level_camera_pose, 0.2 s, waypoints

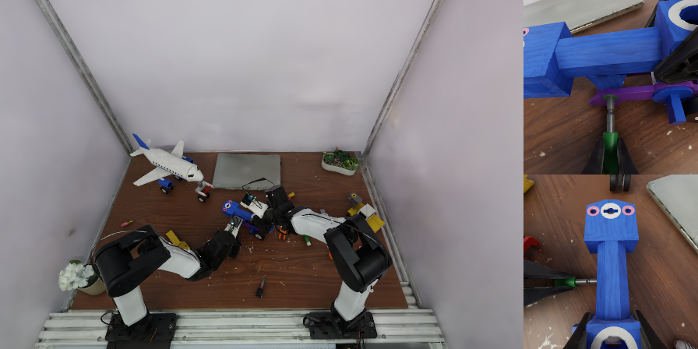R -26 823 458, -62 71 34, 45 -3 89, 36. L -96 875 421, 30 54 78, 89 14 -43, 13. Camera 896, 0 78 63, 100 -1 0
R493706365438571534545497589036 L476719355530554578589514457013

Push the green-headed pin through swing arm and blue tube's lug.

R493706363436571531543499590021 L478716360532551580589512457010
